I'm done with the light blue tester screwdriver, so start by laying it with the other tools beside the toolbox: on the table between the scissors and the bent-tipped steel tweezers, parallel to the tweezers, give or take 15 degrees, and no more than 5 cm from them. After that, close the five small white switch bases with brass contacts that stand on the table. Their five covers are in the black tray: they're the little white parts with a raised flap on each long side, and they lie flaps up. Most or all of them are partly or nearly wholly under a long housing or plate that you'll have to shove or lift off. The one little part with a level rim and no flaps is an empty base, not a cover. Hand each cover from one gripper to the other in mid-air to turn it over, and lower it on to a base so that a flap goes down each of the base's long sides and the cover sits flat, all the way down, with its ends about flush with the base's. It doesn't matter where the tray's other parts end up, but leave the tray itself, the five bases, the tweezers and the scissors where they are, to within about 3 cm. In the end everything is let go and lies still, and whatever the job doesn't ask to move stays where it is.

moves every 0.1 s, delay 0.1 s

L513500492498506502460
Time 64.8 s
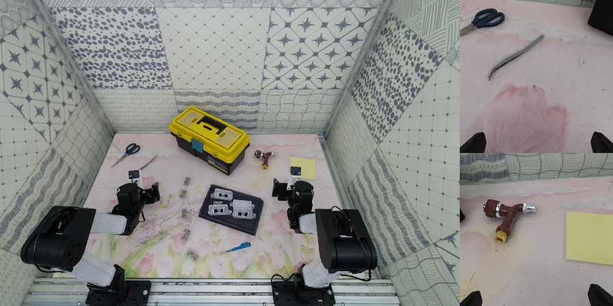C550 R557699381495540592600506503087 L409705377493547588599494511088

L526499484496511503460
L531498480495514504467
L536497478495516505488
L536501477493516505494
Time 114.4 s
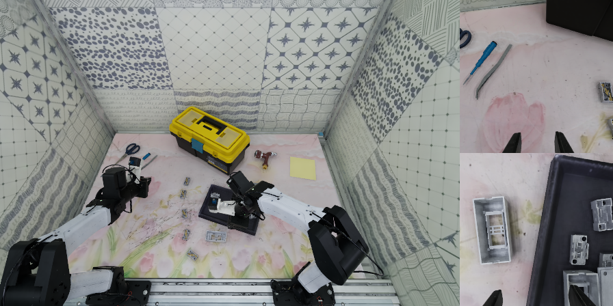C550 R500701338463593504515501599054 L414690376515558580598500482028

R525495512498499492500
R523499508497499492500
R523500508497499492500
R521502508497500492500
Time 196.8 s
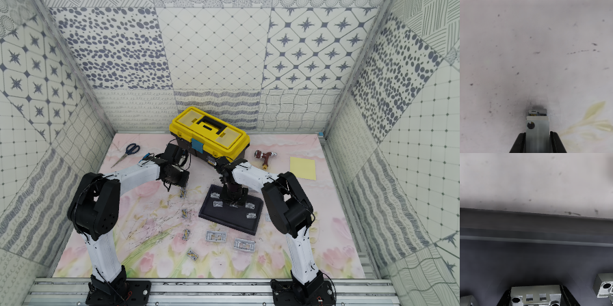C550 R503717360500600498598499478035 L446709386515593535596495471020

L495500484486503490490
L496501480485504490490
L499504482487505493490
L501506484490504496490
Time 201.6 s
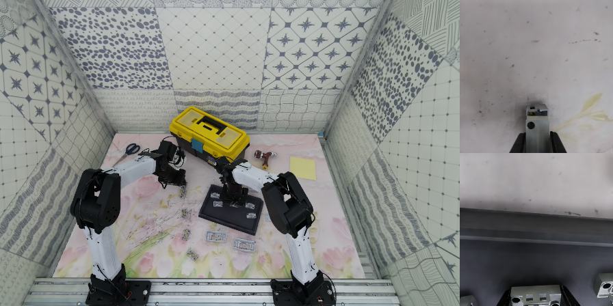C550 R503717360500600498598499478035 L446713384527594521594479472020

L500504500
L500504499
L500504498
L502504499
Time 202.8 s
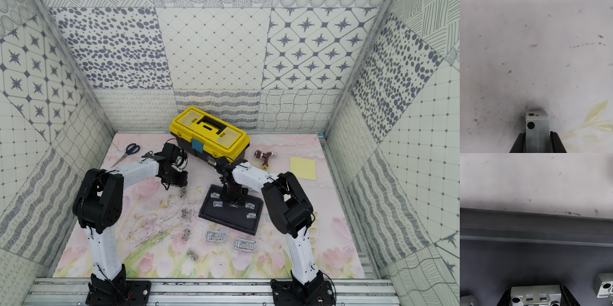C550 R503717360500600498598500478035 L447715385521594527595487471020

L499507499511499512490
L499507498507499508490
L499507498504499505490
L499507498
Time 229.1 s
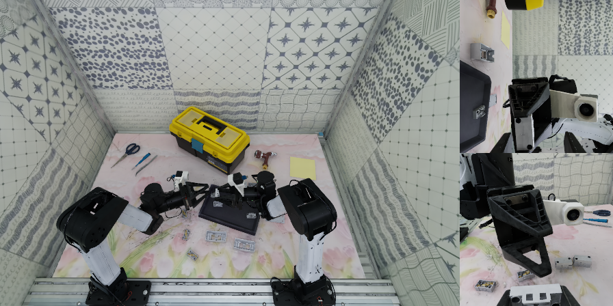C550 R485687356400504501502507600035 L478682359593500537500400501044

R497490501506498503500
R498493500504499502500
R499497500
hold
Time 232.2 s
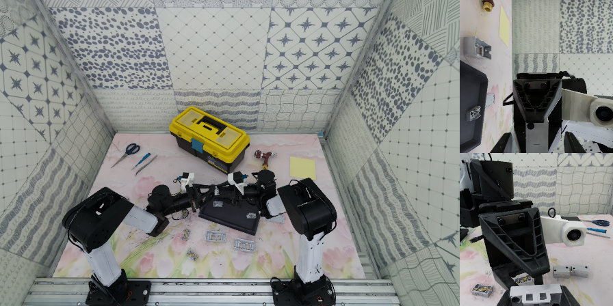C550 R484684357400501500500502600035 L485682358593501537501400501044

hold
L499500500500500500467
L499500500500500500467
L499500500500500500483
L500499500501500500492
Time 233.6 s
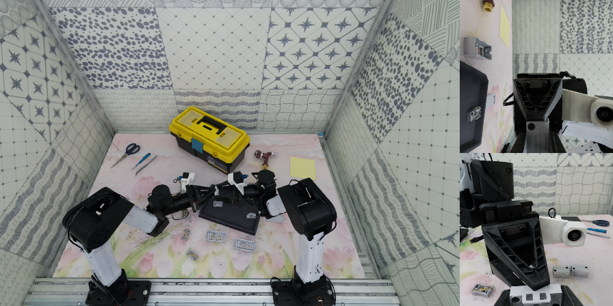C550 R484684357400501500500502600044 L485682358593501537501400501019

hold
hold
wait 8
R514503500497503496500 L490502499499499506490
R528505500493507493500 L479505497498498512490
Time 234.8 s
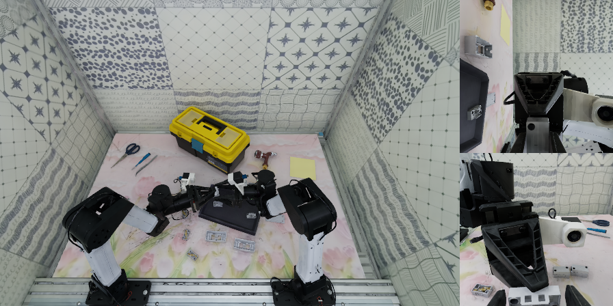C550 R484684357400502500500503600048 L485683357593502536502400501019

R529506497490511489500 L477510496496498519490
R524505496489513487500 L479521493493498524490
R515508494487514485500 L485535489489499528490
R514516494484515483500 L486540491487498530490
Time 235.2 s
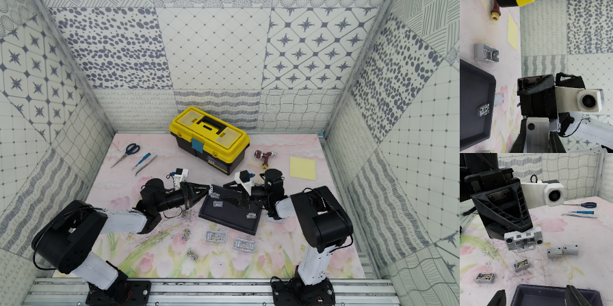C550 R492684357401511511512512599048 L479679357591513538515401499019

R515520494483516482500 L485539493487497531490
R515520493483516481500 L484537492488496532490
R515520492483516481500 L482537491489496532490
R515520490483516481500 L482536488489497533490
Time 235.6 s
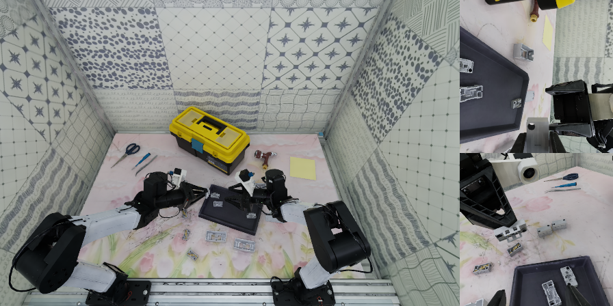C550 R496687357407528523530524592048 L476684356584539539540408506019

R515520491482517481500 L480535489489496532490
R516518491482517482500 L479532489489496532490
R516515493483517482500 L478530489490496532490
R516511495484517483500 L478529488490496532490
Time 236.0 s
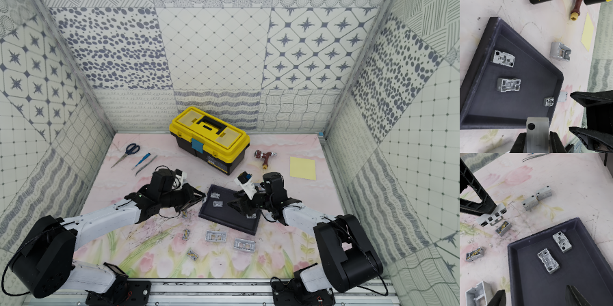C550 R500694354418549530549533581048 L473689355569562537563423512019

R515507497485517483500 L477530488490496533490
R515506497485518483500 L475533488490496533490
R516505496486518483500 L473534488489496534490
R517505495486518483500 L472532488490496534490
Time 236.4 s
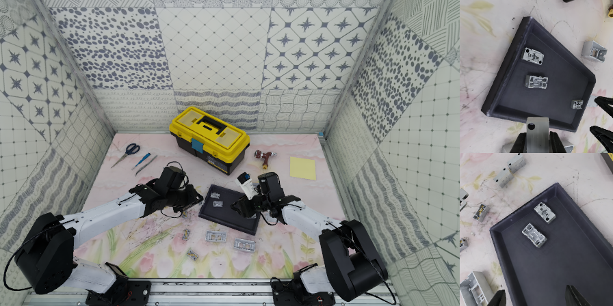C550 R505698352435569531569535564048 L469694353547581535582445517019

R518505495486518483500 L473529489490496534490
R518504495486518483500 L472528488490496534490
R517505495485518483500 L471527488491495534490
R518509494484518483500 L469526487491495535490
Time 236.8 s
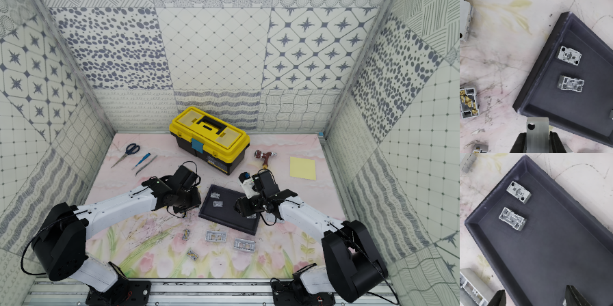C550 R509700351452583530583531546048 L466699351523593530593470521019

R518512492484518482500 L469524487491495535490
R519511491484518482500 L468523488491494535490
R519509491484517482500 L467521487492494535490
R519508492485517483500 L467520486492494535490
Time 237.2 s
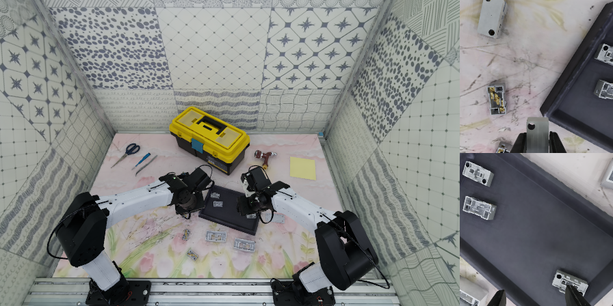C550 R513704350471593520593523527048 L462704350497597525597497523019

R515505492489513487500 L471514488494495527490
R514504491490512488500 L475509490496496520490
R512503491490511488500 L477505491497497514490
R511502494491511489500 L482504493498498511490
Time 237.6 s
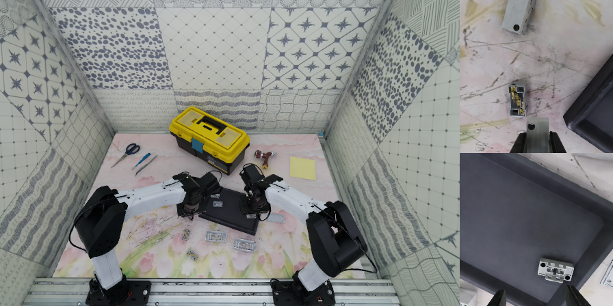C550 R516706348483598513598515513048 L459706349482596522596512525019

R510503493491510489500 L485504494498498510490
R511502492491510489500 L486504495499498509490
R511502492490510488500 L489505496499499508490
R510501493492508490500 L493504496499499505490
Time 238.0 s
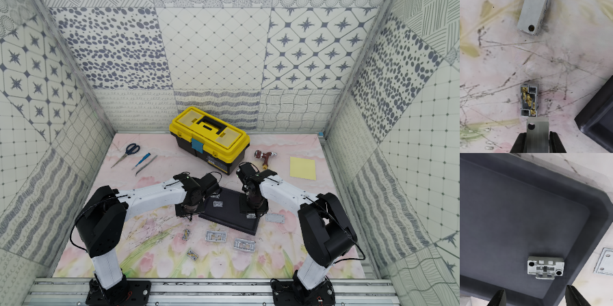C550 R518708348493600505600507502048 L457706348477595521595517527019

R508499493495505493500 L496503497499500503490
R506497493497502495500 L498501498
R504496495498501497500
R503496496
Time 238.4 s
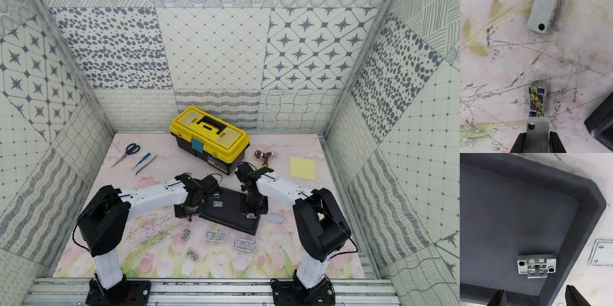C550 R520709347498600499600502496048 L455707348473594521594521527019

R502497497
R501497498
R501498499
hold
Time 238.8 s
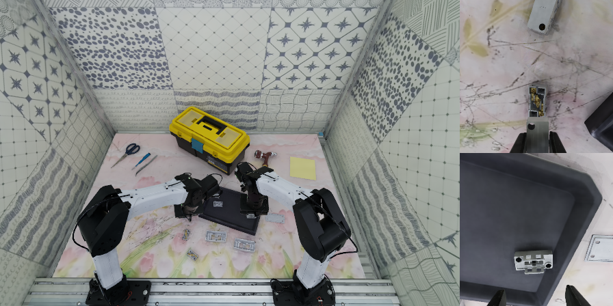C550 R520708346499600498600500496048 L455707348473594521594521527019

hold
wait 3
L497504504
L493506507500499499490
L492507509
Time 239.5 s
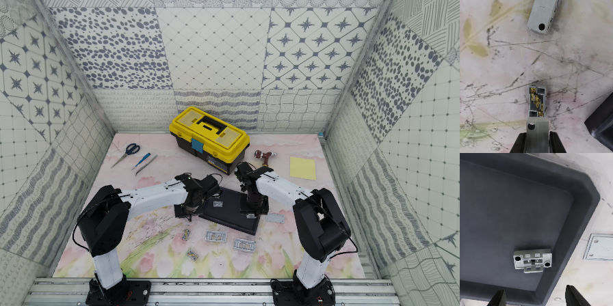C550 R520708346500600498600500496048 L455707348473594521594521527019

L492508509
L494508509
L495509508
L496508507
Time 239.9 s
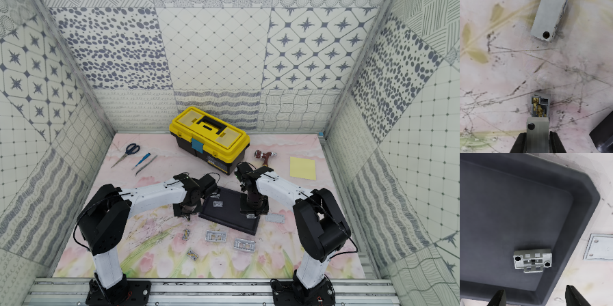C550 R520708346500600498600500496048 L453709349473594521594521528019

L497507506
L498506504
L499506503
L498507503
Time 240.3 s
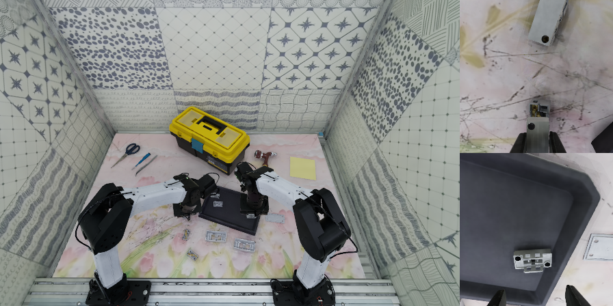C550 R520708346500600498600500496048 L453711350473594521594521527019

L498505503
L498504503
L498502503
L498502503
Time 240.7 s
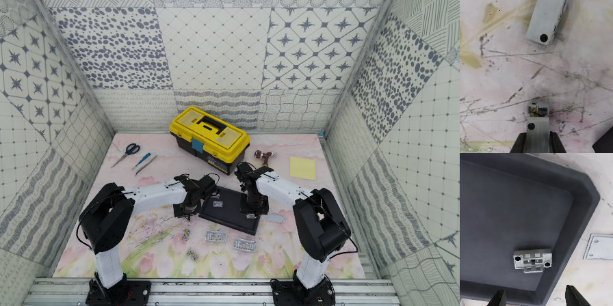C550 R520708346500600498600500496048 L453712350473594521594521527019

L498502503
L498502503
L498502502
hold
hold
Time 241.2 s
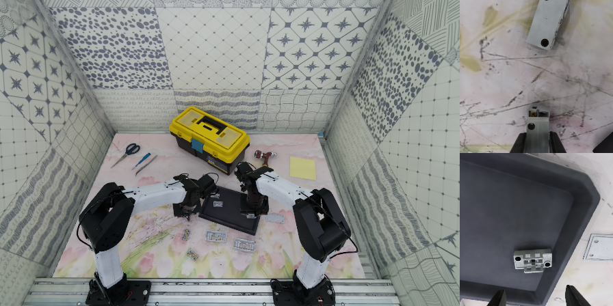C550 R520708346500600498600500496048 L452713351473594521594520528019

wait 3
L501501500
L501502500
L501503500
L501503500
L500503500
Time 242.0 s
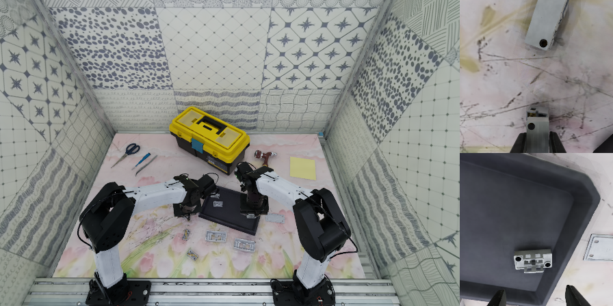C550 R520708346500600498600500496048 L453713351474594521594520527019

L499503500
L497503500
L497504500
L497505500
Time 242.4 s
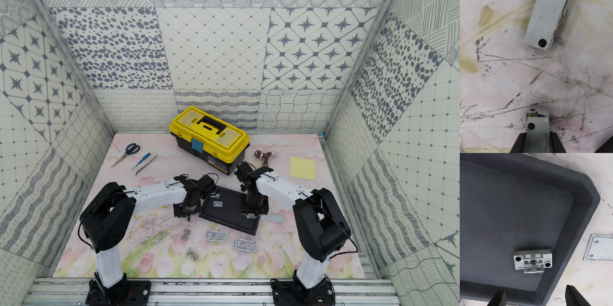C550 R520708346500600498600500496048 L453714351474594521594520527019

L499505502503500496490
L500506504506500493490
L500507503509500490490
L501508503510500489490
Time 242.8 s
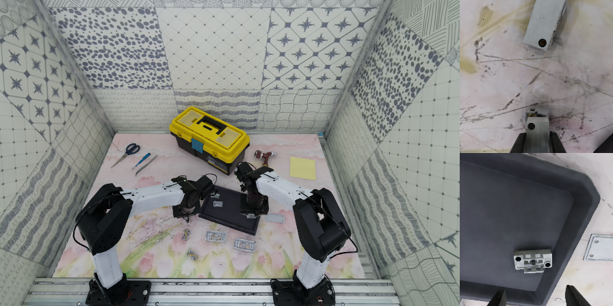C550 R520708346500600498600500496048 L453713351477594524595516527019

L500509502510500489490
L500511502509500489490
L499512500506499491490
L498513499503499494490
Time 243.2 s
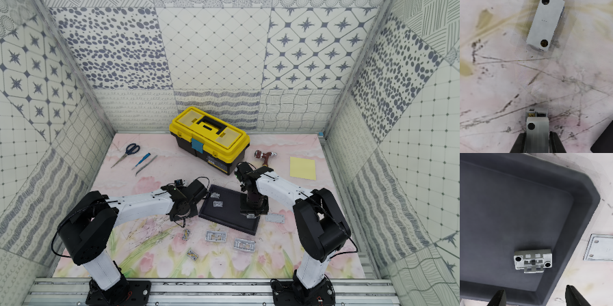C550 R520708346500600498600500496048 L452713351487593535596503527019

L498514499500499497490
L499514500
L499514500
L498514499
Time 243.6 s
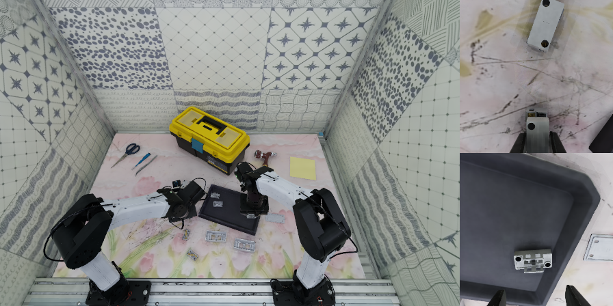C550 R520708346500600498600500496048 L452713351491592537596499527019

L498514499
L498514499
L498514499
L498514499
L498514499
L498514499
L498513499
L498514499
L498514499
L498510499
L498506499
L498503499
L498500499
L498496499
L499493498
L500491499
L500488498
L501488499
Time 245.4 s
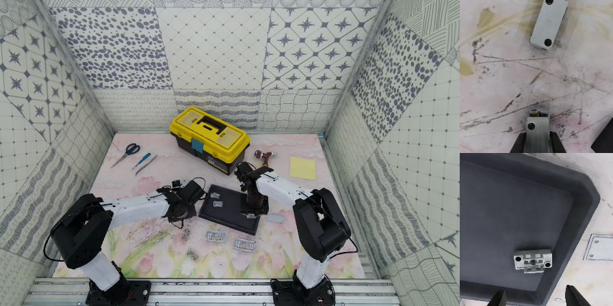C550 R520708346500600498600500496048 L451713349489593534596501527019

L503488502
L505487505503499497490
L506487505503499497490
L506487506503499497490
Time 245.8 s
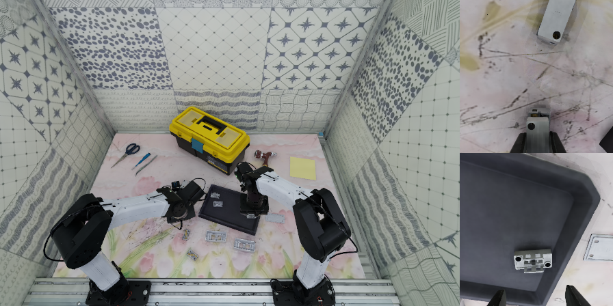C550 R520708346500600498600500496048 L450713349488594533596503527019

L506487506503499497490
L505489505503499497490
L503492503503499497490
L502495501
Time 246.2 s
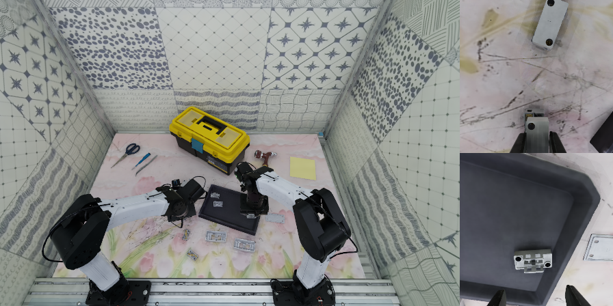C550 R520708346500600498600500496048 L451711350490593535596500528019

L501498500
hold
hold
hold
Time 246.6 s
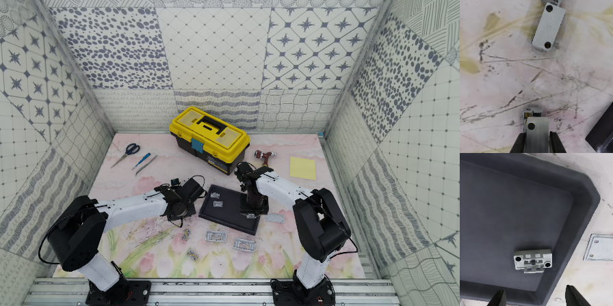C550 R520708346500600498600500496048 L451710350491593536596499528019

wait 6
L502500498496500504490
L505497496493500507490
L506495495491500510490
L506498493490500511490
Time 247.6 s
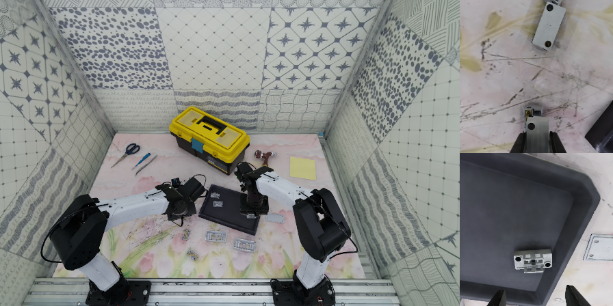C550 R520708346500600498600500496048 L453709350489594533596501529019

L500501490490499511490
L498500489489499513490
L499499489488499514490
L499499491491499512490
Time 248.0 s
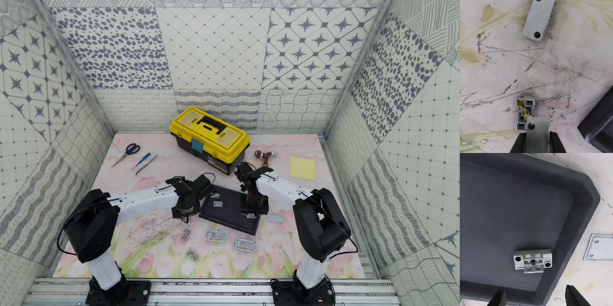C550 R520708346500600498600500496048 L456707349481595525595512528019

L495501492494499509490
L491502492496500508490
L493502495497500506490
L495502497498500505490
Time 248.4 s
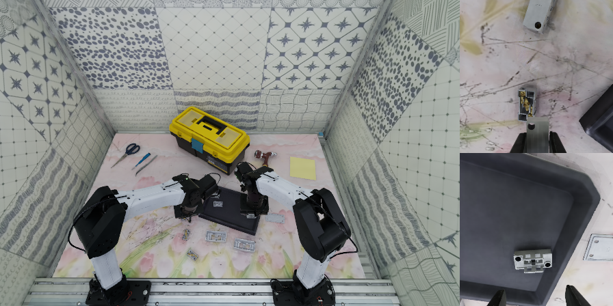C550 R520708346500600498600500496048 L456707347477595521594517528019

L496502498499500505490
L498501500499500504490
L499501501500501503490
hold
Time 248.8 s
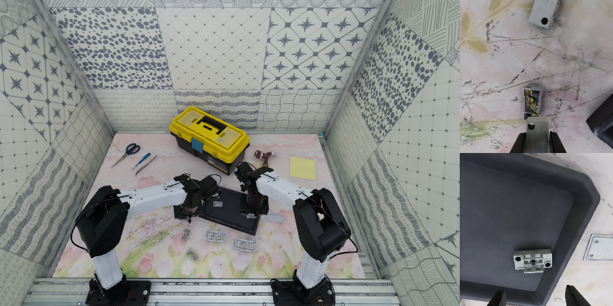C550 R520708346500600498600500496048 L455708347474594520594520528019

hold
hold
hold
hold
